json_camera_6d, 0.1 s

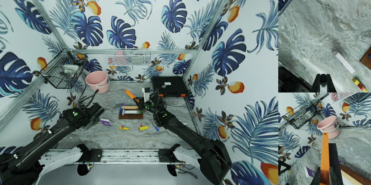R -24 46 645, -77 -37 52, 61 -16 78, 14. L -322 199 635, -29 29 91, 78 -48 40, 12. Camera 808, 0 -63 -78
{"right": {"position": [-0.024, 0.046, 0.645], "rotation": [0.201, -0.915, -0.349, 0.608, -0.163, 0.777], "gripper": 0.014}, "left": {"position": [-0.322, 0.199, 0.635], "rotation": [-0.556, -0.827, 0.081, 0.778, -0.484, 0.400], "gripper": 0.012}}

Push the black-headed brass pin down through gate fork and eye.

{"right": {"position": [-0.023, 0.088, 0.670], "rotation": [-0.042, -0.893, -0.447, 0.580, -0.387, 0.717], "gripper": 0.000}, "left": {"position": [-0.302, 0.164, 0.624], "rotation": [-0.413, -0.908, -0.072, 0.839, -0.410, 0.357], "gripper": 0.000}}
